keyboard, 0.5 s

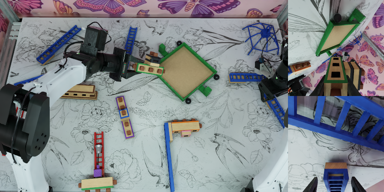R 456 838 363, 7 98 -17, 93 0 38, 54. L -20 741 431, 82 54 19, 21 -59 78, 31. Camera 866, 0 92 40, 100 0 0

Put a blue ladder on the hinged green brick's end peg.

R> a1 L> x31
